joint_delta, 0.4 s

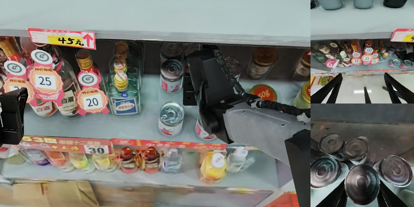R joints 25 93 41 7 17 15, 381 -88 61, 74 2 -68, 4 -100 1, 52. L joints 41 38 64 -67 35 26, 189 247 306, 84 -2 -54, -3 -100 -1, 93. Camera -34 0 718, 47 2 -88, 5 -100 0

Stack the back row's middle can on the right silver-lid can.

R565217426411585508459
